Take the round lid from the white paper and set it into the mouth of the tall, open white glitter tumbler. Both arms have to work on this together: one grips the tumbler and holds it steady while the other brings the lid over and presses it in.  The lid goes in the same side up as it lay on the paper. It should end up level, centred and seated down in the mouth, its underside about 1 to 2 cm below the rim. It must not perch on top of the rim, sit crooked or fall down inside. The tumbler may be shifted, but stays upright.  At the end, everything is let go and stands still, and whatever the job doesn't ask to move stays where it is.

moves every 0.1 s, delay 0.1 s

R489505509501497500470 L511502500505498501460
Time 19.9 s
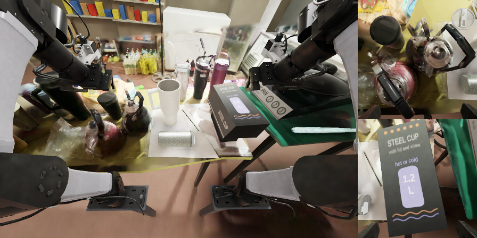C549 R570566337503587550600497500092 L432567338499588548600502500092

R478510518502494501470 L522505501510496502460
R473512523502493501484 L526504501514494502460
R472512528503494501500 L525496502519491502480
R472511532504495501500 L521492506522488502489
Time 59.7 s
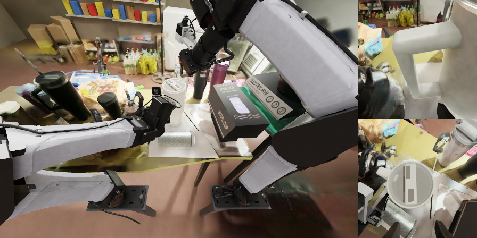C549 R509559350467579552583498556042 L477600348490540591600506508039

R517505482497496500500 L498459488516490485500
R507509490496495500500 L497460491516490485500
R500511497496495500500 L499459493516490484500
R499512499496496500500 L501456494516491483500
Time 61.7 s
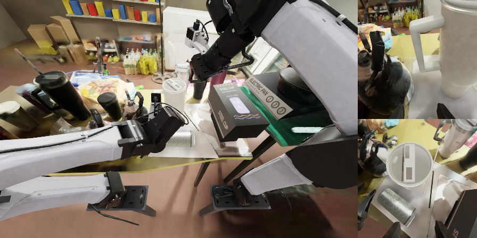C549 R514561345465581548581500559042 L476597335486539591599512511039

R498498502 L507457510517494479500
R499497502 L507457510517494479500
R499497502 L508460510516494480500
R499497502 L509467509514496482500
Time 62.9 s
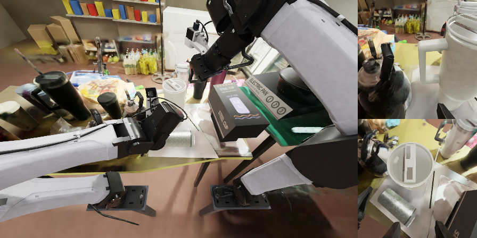C549 R514561345464580548580500560042 L476590336484532593599502516039

R499498501 L510485506507500489500
R499498501 L510485506507500489500
R499498501 L510485506507500489500
R500498501 L510485506507500489500
R499498501 L510485506507500489500
R500498501 L509486506507500490500
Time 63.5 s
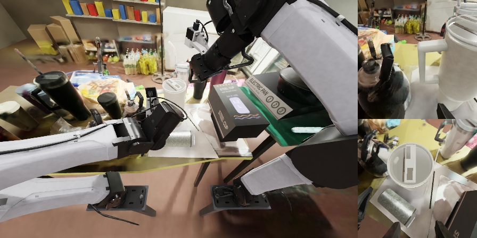C549 R514561345464580548580500560042 L476589336484532594599501516039

L508487505506500491500
L507489504505500492500
L505491503504500494500
L505491503504500494500
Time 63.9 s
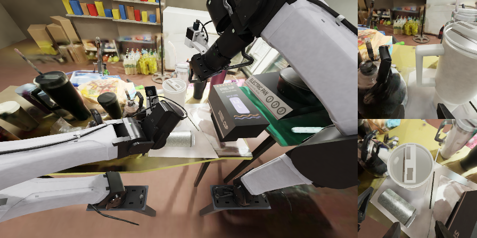C549 R514561345464580548580500560042 L477588337485531594599498516039

L505491503504500494500
L505491503504500494500
L505491503504500494500
L505491503504500494500
L505492503504500495500
L503494502503500496500
L502497501
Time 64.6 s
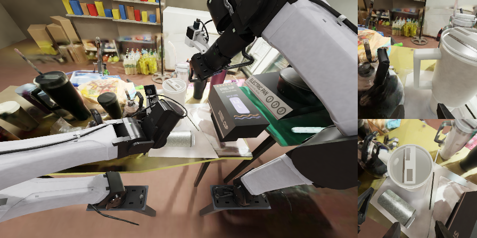C549 R514560345464580549580500560042 L478586338487528595598493516039

hold
hold
hold
hold
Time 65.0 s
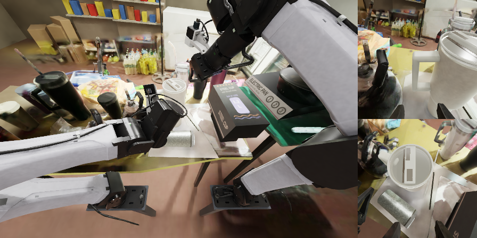C549 R514560345464580549580500560042 L478586338487528595598492516039

hold
hold
hold
hold
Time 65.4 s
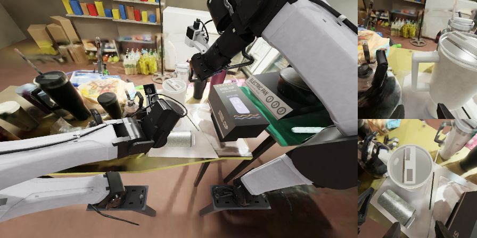C549 R514560345464580549580500560042 L478586338487528595598491516039

hold
hold
hold
hold
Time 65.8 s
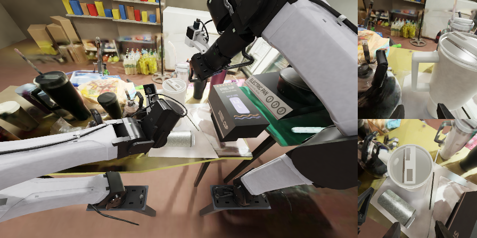C549 R514560345464580549580500560042 L478586338487528595598491516039

hold
hold
hold
hold
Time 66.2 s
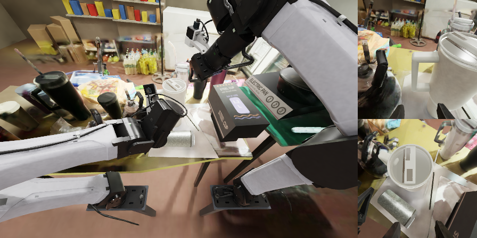C549 R514560345464580549580500560042 L478586338487528595598491516039

done
